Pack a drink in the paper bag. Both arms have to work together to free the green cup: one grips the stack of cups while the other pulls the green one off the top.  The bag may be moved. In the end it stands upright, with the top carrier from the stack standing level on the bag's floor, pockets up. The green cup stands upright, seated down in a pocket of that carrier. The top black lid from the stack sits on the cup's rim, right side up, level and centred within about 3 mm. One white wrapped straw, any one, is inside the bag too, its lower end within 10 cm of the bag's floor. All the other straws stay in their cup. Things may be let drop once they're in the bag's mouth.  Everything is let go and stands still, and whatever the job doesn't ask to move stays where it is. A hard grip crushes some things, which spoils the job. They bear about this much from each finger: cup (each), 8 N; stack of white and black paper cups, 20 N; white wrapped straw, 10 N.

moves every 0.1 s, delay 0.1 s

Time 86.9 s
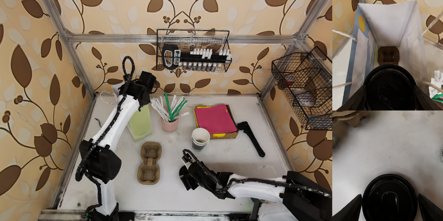C551 R528711322461575554580498560085 L460659382467579552585501553068

hold
hold
hold
hold
hold
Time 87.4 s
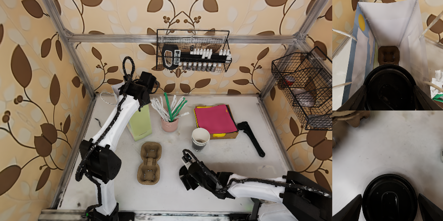C551 R528711322461575554580498560085 L460660382467579552585501553068

hold
R500500500500500500482
R500500500500500500482
R500500500500500500490
hold
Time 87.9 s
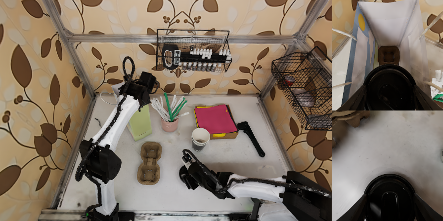C551 R528711322461575554580498560069 L460660382467579552585501553068

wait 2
R504499503
R507500505500501500500
R507500504
R508500503
R509499502
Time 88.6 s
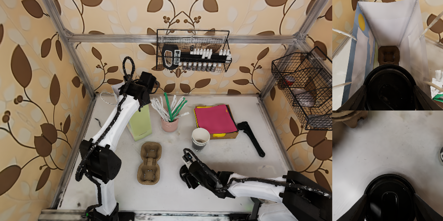C551 R528711323461574555580498559069 L460660382467579552585501553068

R510499502
R511499502
R510499501
R509499501
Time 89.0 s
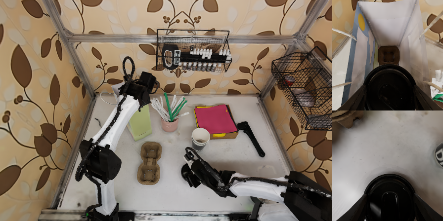C551 R531711324462574555581498559069 L460660382467579552585501553068

R507499499
R504499498
R503499498
R503499498
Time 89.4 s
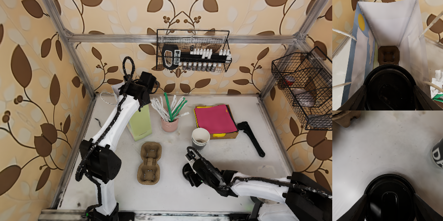C551 R532711325462574555581498559069 L460660382467579552585501553068

R503499498
R502499498
hold
R502501499
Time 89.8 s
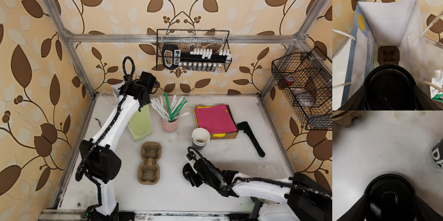C551 R532711325461574554580499560069 L460660382467579552585501553068

R502502499
R501501500
R500500500
hold
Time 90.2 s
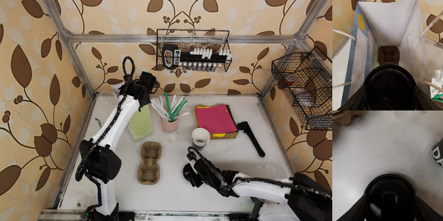C551 R533711324461575554580499560069 L460660382467579552585501553068

hold
hold
R500499501500500500516 L500499500500500500512
R500499501500500500516 L500499500500500500512
R499499501500500500509 L500499500500500500507
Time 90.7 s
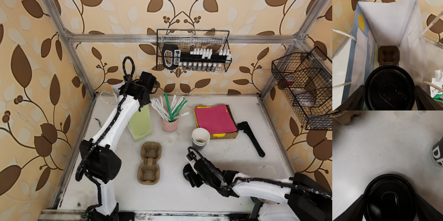C551 R533711324461575554580498560079 L460660382467579552585501553075

hold
hold
hold
R500485497 L507481488503500501500
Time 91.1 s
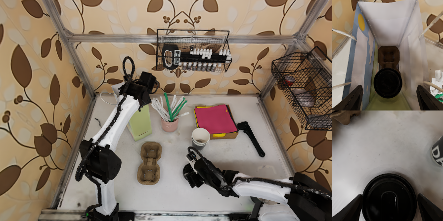C551 R533711324462575554580498560084 L460660382467579552585501553078

R500472495 L514463476506500503500
R506456493501501501500 L520446465509500505500
R512450493501503501500 L518433459511499506500
R523462492499506499500 L510436458511499508500
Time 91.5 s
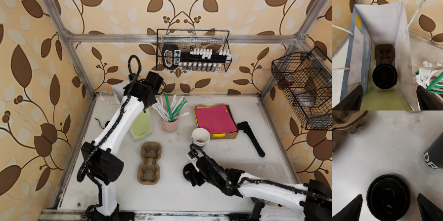C551 R534701324460573555580499560084 L468653378468577556587500549078

R532477492498508497500 L504444459509500509500
R530492494497508495500 L497464467505500509500
R534494496498509495500 L504479471504506511500
R537492498499510497500 L511489473504511512500
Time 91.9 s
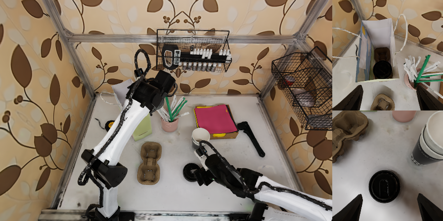C551 R540692321461573557582500557084 L475639369468570563589500546078

R542488499500510498500 L520495474506517514460
R544489498500510499500 L527495480509519512460
R545496496499508497500 L528498487511520512472
R544502494498506496500 L530499491512520511492
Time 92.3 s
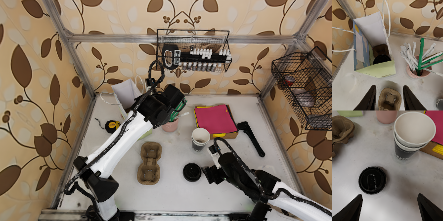C551 R552685322466570562588501547084 L482642360472567569595512528038

R544508493497505496500 L531502494512520511495
R543511492496503496500 L531502496513520510500
R541512491496503496500 L530505500513520510500
R538511491497502497500 L529506502513520510500
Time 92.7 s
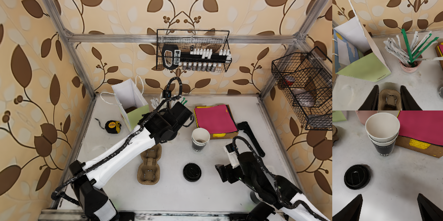C551 R567683322473569568593500537084 L492650357481561577597523506032

R536512490497502498500 L528508506514520509500
R535511490497502499500 L527509509514521509500
R519510491497499499500 L524510513514521509500
R503510492497495499500 L525508516513521507500
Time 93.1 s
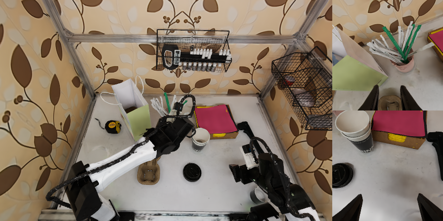C551 R583683321482568571597499525084 L499660358490555583592537487032

R492510494496492500500 L526508519513522506500
R493509496497494500500 L527508520514523506500
R495507497497496500500 L527510523514523507500
R496507498498497500500 L529513524514523508500
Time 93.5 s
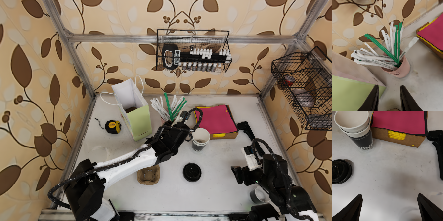C551 R583684320480569569596498529084 L505669363503548587583548471032

R498506499 L530513525514523508500
R498505499 L527509522513520506500
R499502500 L524502519512518504500
L518493514511513500500
